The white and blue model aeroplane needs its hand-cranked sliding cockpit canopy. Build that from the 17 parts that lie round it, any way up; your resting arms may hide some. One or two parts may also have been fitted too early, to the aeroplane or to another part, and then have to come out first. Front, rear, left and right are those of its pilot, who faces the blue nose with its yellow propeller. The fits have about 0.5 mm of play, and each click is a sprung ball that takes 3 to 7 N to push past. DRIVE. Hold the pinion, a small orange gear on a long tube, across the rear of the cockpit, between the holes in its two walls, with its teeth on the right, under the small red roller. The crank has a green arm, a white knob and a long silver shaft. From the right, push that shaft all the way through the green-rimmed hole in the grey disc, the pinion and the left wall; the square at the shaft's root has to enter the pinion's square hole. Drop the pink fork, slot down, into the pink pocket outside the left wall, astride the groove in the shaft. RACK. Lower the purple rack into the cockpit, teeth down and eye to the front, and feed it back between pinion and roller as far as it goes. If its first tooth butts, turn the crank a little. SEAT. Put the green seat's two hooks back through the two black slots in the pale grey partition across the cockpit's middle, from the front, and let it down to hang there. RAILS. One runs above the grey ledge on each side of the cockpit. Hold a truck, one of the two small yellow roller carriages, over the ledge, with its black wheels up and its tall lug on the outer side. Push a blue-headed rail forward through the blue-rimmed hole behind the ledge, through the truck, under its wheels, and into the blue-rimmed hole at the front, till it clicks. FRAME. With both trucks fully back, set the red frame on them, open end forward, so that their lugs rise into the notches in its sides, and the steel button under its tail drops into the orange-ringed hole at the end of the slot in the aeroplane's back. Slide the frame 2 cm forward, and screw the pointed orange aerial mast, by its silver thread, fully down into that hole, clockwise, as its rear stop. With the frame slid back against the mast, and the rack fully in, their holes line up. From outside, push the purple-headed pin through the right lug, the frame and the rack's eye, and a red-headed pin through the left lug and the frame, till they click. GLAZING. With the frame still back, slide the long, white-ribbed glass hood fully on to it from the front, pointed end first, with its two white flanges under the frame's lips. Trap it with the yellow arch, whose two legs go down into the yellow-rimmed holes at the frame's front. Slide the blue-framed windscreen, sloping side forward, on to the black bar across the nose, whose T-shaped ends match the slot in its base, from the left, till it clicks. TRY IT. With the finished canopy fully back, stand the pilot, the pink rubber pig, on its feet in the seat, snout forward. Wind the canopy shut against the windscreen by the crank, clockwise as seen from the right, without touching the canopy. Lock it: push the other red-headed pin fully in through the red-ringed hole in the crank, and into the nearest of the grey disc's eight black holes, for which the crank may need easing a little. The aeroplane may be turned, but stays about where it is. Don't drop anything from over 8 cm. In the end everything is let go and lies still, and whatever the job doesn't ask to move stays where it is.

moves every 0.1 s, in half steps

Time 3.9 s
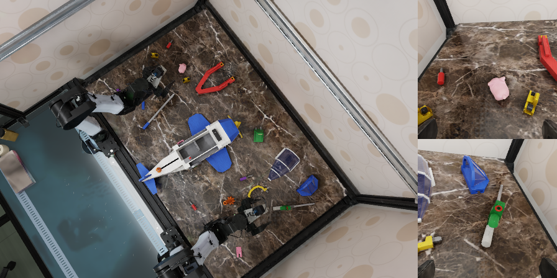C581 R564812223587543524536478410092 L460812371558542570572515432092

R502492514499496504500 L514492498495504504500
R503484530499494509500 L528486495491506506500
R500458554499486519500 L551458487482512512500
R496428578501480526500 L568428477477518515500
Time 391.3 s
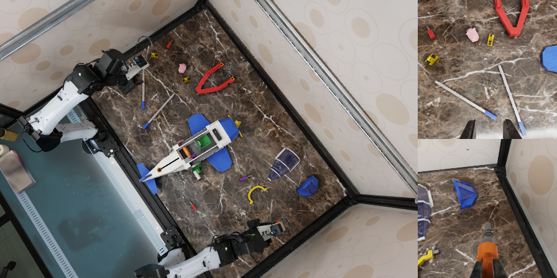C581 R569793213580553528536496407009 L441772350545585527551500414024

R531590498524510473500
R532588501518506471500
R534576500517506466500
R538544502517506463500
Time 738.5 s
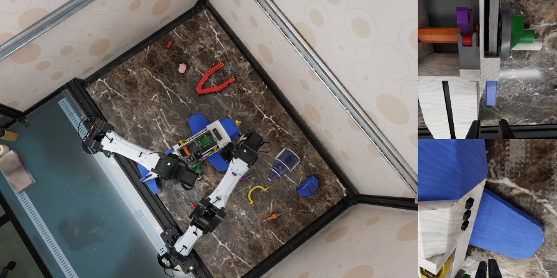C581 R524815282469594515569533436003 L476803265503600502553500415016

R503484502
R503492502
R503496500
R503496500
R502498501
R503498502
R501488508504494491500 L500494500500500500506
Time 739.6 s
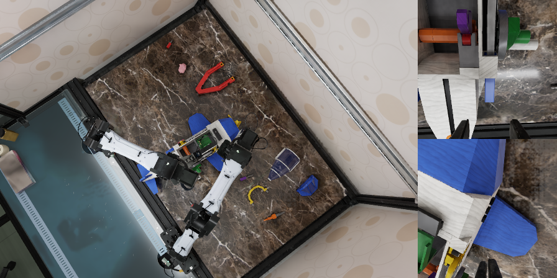C581 R523807286484597519581524447003 L476800264505600501553498415038

R488446558522452422500 L503402510495500489510
R502476538513468441500 L498424513497498493505
R517496527508482461500 L491456513
R527510517502496480500 L486488512504500505500
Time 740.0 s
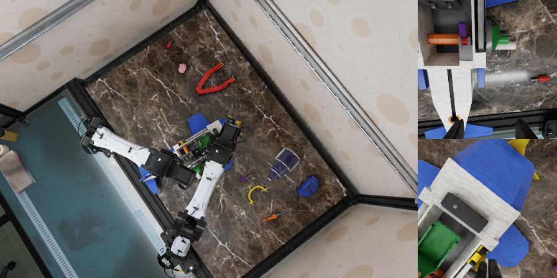C581 R519800292504596526593506465003 L477789264511599498552492415045

R525518506499500487500 L490502510503500507500
R519518504499502492500 L497502508
R516518504 L498502506
R512518504 L498502506
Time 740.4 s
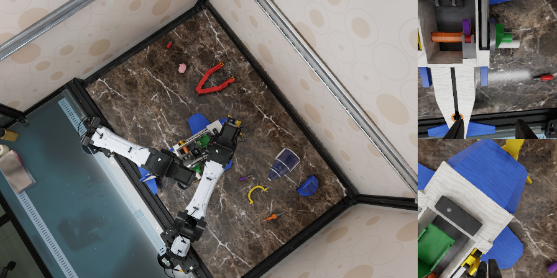C581 R520800292506596526594503465003 L477789264510599498552493415045

R512518504 L498502506
R512518504 L498502506
R510518503 L498502506
R509518504 L498502506
R509518504 L499502504
R509518504 L500502503
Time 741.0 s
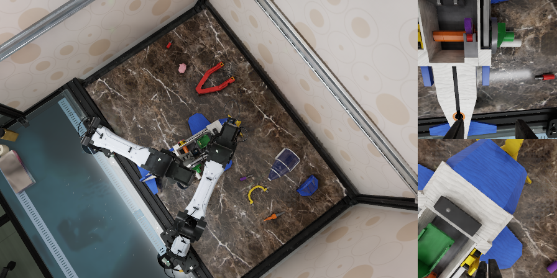C581 R520800292507596526594503465003 L476789265509600499552494415045

R509518504
R509518504 L503502502
R509518504 L503502502
R509516504 L504502501
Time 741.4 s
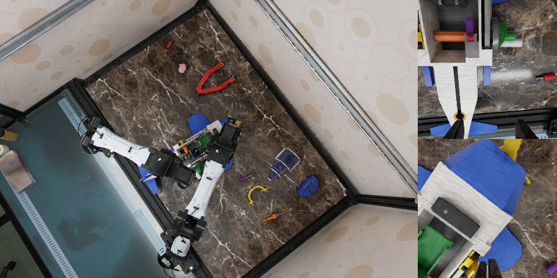C581 R521800292508596526594502465003 L476789265509600499552494415045

R508512503
R506510502
R504512501
R503512500
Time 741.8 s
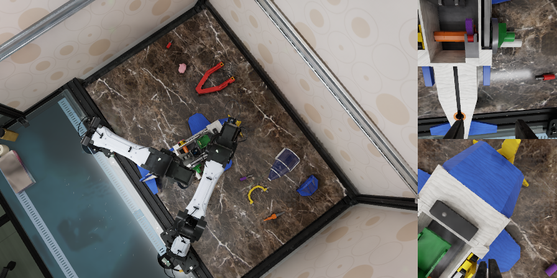C581 R521800292509596527594501465003 L476788265510600499552494415045

R503512500
R503512500 L502504501
R503512500 L500504500
R503512500 L500504500
R503512500 L500504497
R503512500 L500506497
R493532493496500502500 L500506497
R484554488495500504500 L500506497
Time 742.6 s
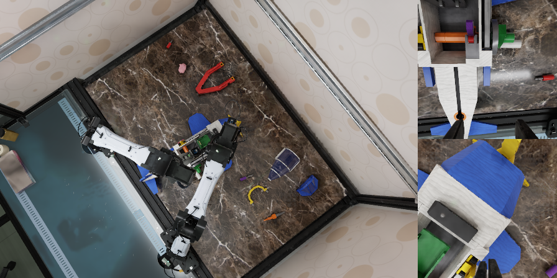C581 R521803292508596525594501465003 L476788265510600499552494415045

R484546488495500504500 L500506497
R488516499 L500506497
R498486513507500497500 L500506497
R499484512507500497500 L501506498
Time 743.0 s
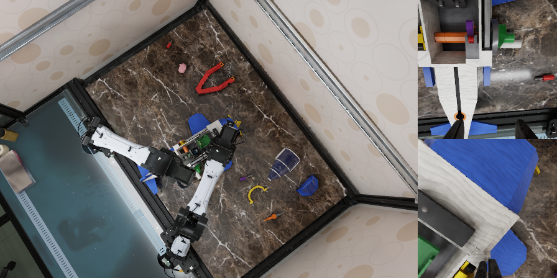C581 R520809290507597522594502465003 L476788265510600499552494415045

R498484506 L500506497
R497484505 L500506497
R497486505 L500506497
R497486505 L501506498
R497486505 L500506497
R495486504 L500504497
R495486504 L501504498
R495486504 L500504497
R495486504 L500504497
R495486504
R495486504
R495486504
R496486502
R495486504
R496486502
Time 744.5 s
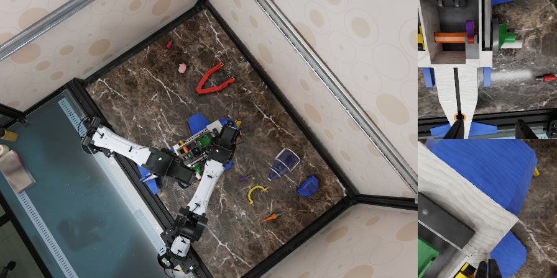C581 R520809290507597523594501465003 L476789265509600499552494415045

R496486502
R496486502
R495486504
R496486502
R496486502
R496486502
R496486502 L491500516500494500500
R496486502 L481500530500490500500
R496488502 L460500562497478500500
R496490502 L446488589496468495500
R498494503 L439474616494458488500
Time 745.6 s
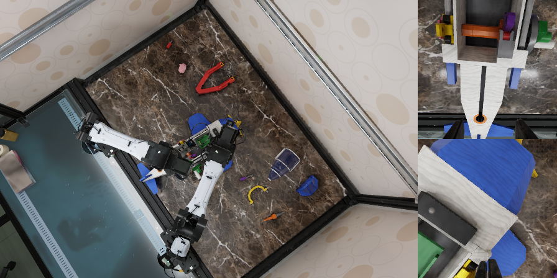C581 R520807290508597524593501465003 L469792275503600501561499421045

L439472626493456485500
L465488635497464483500
L489506639502472484500
L527522637507490483500
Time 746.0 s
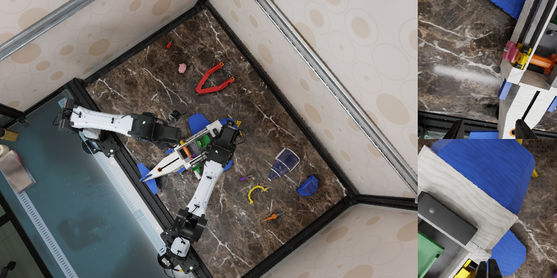C581 R520807290508597524593502465003 L462792298507600501577495436045

L553530636513506482500
L572530633517518480500
L581536634521522481500
L583542635524526483500
